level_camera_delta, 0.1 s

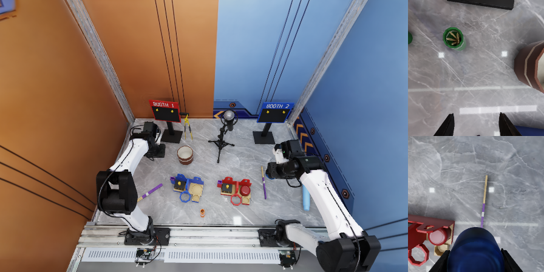R 320 719 360, -7 93 36, 100 8 -2, 52. L -247 770 495, 4 95 32, 100 -3 -3, 47. Camera 892, 0 78 63, 100 1 0

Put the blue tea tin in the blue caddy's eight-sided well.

R469497475498507503493 L484503537504499503499
